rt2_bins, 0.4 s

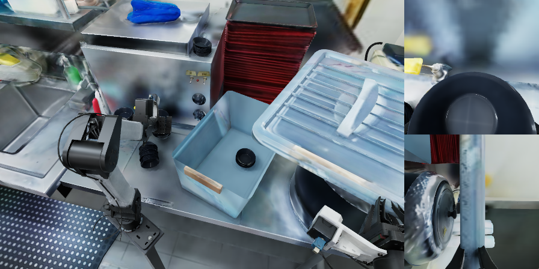R 225 -266 425, 93 36 -1, 1 1 100, 15. L 341 432 94, 69 40 -61, 51 -86 1, 94. Camera -94 -139 784, 53 41 -74, 61 -79 0

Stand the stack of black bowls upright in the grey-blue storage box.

0 128 128 128 128 128 128 255 134 132 122 128 129 128 1
